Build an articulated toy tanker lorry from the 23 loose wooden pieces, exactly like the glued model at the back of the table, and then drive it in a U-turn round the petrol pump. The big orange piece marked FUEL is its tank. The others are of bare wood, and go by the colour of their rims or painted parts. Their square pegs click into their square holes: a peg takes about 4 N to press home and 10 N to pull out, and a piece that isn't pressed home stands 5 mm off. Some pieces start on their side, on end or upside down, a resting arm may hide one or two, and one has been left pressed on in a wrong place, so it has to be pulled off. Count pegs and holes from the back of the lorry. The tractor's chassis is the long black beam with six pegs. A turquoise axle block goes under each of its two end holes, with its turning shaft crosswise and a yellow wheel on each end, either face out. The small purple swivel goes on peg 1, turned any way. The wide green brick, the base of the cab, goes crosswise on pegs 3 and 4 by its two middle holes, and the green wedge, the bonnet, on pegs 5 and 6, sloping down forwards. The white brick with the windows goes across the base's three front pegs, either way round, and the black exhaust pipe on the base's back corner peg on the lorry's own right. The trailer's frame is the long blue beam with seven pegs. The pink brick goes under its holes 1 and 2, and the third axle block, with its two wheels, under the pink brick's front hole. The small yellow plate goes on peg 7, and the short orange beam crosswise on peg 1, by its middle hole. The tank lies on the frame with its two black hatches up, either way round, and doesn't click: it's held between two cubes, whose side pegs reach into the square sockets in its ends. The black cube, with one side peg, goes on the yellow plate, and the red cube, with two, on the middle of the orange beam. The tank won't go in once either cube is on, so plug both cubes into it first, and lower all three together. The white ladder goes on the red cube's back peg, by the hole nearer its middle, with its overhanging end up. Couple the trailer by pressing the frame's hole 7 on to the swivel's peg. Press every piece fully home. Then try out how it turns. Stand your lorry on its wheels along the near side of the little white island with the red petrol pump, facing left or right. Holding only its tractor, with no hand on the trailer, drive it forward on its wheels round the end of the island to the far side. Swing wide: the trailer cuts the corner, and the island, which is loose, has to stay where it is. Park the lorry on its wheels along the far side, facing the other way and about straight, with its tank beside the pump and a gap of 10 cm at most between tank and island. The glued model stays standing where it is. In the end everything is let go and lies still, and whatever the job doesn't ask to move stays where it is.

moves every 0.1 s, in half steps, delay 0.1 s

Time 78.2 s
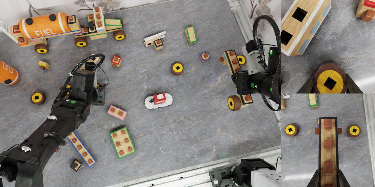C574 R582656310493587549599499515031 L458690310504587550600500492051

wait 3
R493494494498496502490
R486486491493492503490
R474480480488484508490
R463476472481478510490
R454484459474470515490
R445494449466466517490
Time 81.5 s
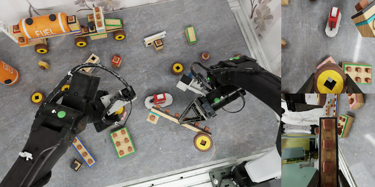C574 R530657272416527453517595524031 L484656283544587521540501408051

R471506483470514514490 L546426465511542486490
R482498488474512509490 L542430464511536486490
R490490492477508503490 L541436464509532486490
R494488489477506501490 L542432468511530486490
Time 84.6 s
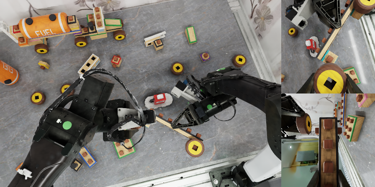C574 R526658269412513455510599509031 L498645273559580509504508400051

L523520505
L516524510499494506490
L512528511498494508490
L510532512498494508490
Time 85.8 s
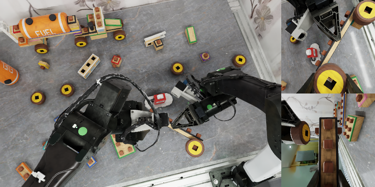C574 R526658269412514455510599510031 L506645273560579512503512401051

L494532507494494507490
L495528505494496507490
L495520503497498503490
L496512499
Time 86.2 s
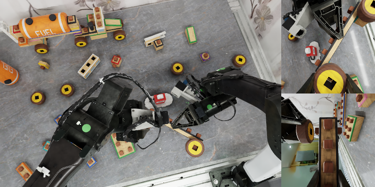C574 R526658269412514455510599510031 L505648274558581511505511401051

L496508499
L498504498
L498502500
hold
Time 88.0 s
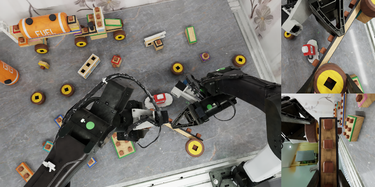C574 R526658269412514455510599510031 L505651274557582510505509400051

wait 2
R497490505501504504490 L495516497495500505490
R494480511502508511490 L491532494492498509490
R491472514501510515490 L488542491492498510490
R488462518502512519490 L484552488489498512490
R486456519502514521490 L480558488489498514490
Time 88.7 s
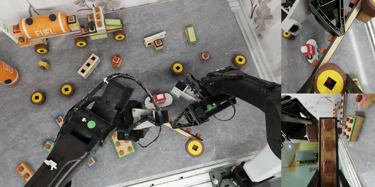C574 R526658269412514455510599511031 L505652274556582509505508400051

R485450523501518523490 L479562485488498516490
R485450523506518522490 L479560485488498516490
R484448525506518522490 L478558487488498516490
R488458520504516517490 L482542490491498514490
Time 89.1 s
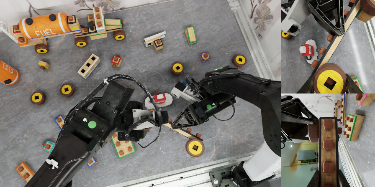C574 R526659269412513454509599509031 L506653274557582509504507400051

R488464516505512513490 L486530491494498511490
R491470512504510509490 L487522493494498509490
R494476511505508507490 L489514494496498507490
R494476509505508507490 L489514494496498507490
R496478507503508505490 L491508494497500505490
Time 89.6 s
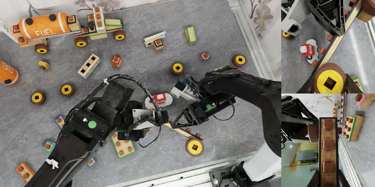C574 R526659269412513454510599509031 L505653274557582509505508400051

R497482503501506504490 L493502494497500503490
R500486502502504502490 L495496495
R500490500500504502490 L497490495500500500490
R502492498500502500490 L499486496
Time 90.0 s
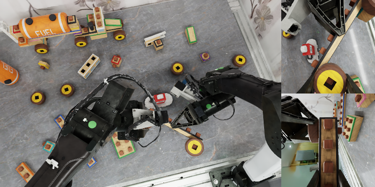C574 R526659270412514454510599510031 L505653274556582510505508400051

R502492498 L499484496
R503492497 L499484496
R502492498 L498484498
R502492498 L499486496
R502492498 L499486496
R502494498 L500486498
R502494498 L500488498
R502498498 L500490498
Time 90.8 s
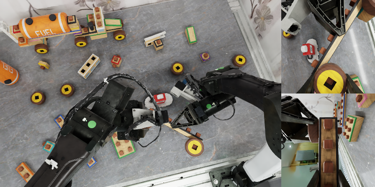C574 R525658269412513455510599510031 L505652274556582510505508400051

L500494498
L500496498
L500496500
L498496500
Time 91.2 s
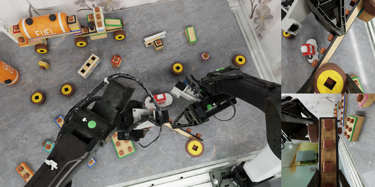C574 R525658269412513455510599510031 L505652274556582509505508400051

L498496500
L500496500
L500496498
L500496498
L500496500
L500496500
L500496500500500498515
L500496498500502498515
L500496498500502498514
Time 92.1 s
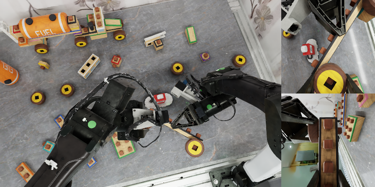C574 R525658269412514455510599510031 L505652274556582509505508400057

hold
L503508503
R500496500 L503508503
L500502502
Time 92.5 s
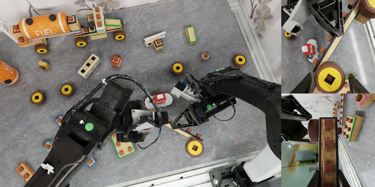C574 R526659269412514455510599511031 L505650273556582510505509400065

L496496501
L487486501
L480474500
L475468501
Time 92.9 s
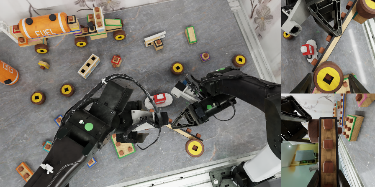C574 R526658269412514455510599510031 L505650273557582509504508400065

L474466498
L482472498
L488480497
L492488498
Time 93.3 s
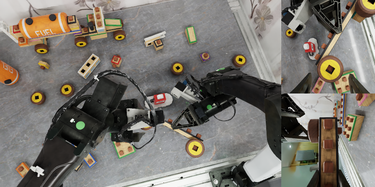C574 R526658269412514454511599510031 L502646273556582508504507400065

L494490501
L494490501
L495490503
L495490503
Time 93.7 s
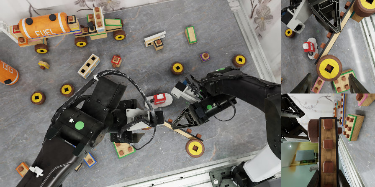C574 R526658269412514454510599510031 L502646272556582508504507400065

L497492503
L500494502
hold
hold
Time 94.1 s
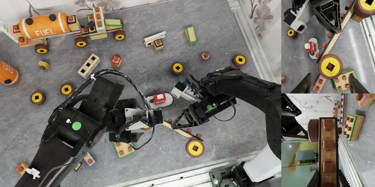C574 R526658269412514454510599510031 L501645273557582509504508400065

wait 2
L487494501500496500500
L473486502500494500500
L448494513498486502500
L432508522498480502500
L447516517497484503500
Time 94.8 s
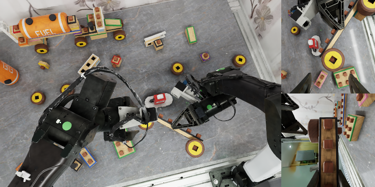C574 R526658269412514455510599510031 L496643275557582512509509401065

L446536515493482503507
L445548519493478505507
L435552527493472505500
L431550534495466503500
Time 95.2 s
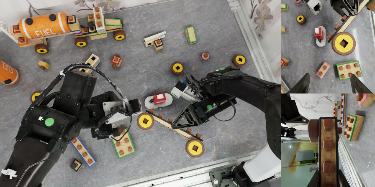C574 R526658269412514455510599510031 L486646278554582516520506402071

L430550538497462503500
L439544534497466503500
L436546539499462506500
L432546541499460506500
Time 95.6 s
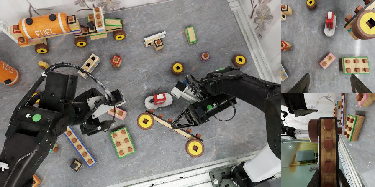C574 R526658269412514455510599510031 L476651283551583523536503407071

L441544534497464505500
L435546535497460505500
L432548539497458505500
L440548532495462505500
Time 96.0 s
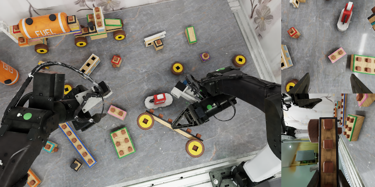C574 R526658269412514455510599510031 L467655287546583531552503414071

L433550535495460505500
L430556538493458505500
L438558532491464504500
L432564532491460504500
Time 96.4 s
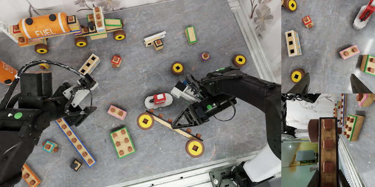C574 R526658269412514455510599510031 L457658292540583538566503425071

L430564532491460504500
L432560530491462504500
L427562533491462504500
L425564535491462504500
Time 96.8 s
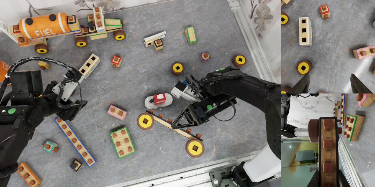C574 R526658269412514455510599510031 L448663297533584543578501438071

L430560532493464505500
L429558534495466505500
L436552533497470505500
L440552532497474503500
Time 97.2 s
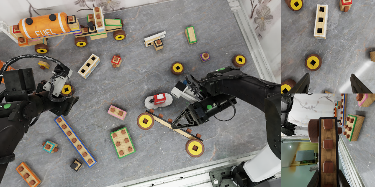C574 R526658269412514455510599510031 L438668301526585545587499451071

L456542525497480503500
L466540523497484503500
L474536525499486506500
L474540525499486506500
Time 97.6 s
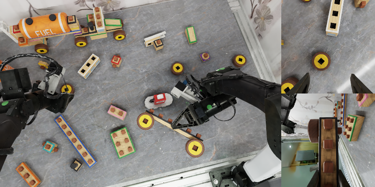C574 R526658269412514455510599510031 L433673303523586546591498458071

L473540523499486506500
L473536519499488506500
L478534516499490506500
L484536515499492504500
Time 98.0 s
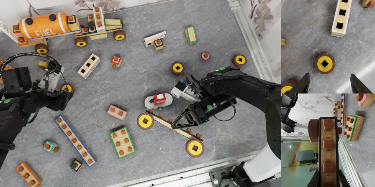C574 R526658269412514455510599510031 L431675305522586546592498461071

L486540515499492504500
L489542514499492504500
L490538508497492503500
L491534504497494505500
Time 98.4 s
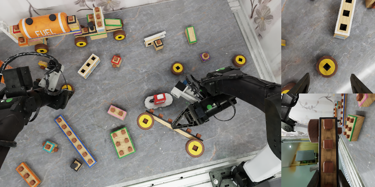C574 R526658269412514455510599510031 L430677307521585548592498462071

L492532500495494505500
L492534500495494505500
L492534498495494505500
L492534498495494505500
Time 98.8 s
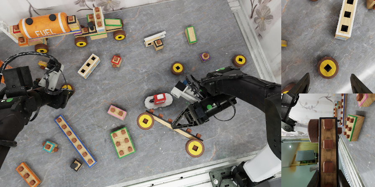C574 R526658269412514455510599510031 L430677307521585548593499462071

L495530497495496503500
L497522495
L499512496
L500504498
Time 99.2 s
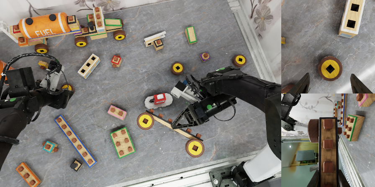C574 R526658269412514455510599510031 L429681307518586547594500465071

hold
hold
hold
L504514501
L505524505
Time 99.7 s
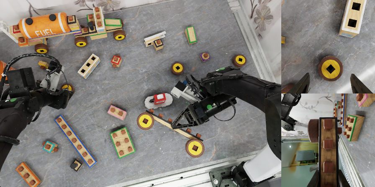C574 R526658269412514455510599510031 L429681307518586547594500465071

L505526505
L505524507
L505518507
L506516510
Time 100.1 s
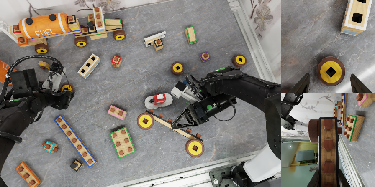C574 R526658269412514455510599510031 L429685308518587546594499465071

L507518508
L507518508
L507518508
L505514507
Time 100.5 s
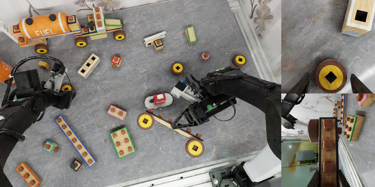C574 R526658269412514455510599510031 L429688308518587547594499465071

L503508505
L503502503
L503500503
hold
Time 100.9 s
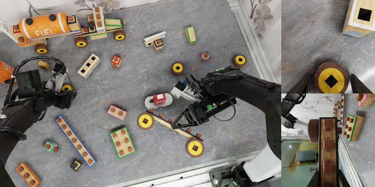C574 R526658269412514455510599510031 L429689309518586547594500465071

hold
hold
hold
L500500500498500500460
L500500500500500500460
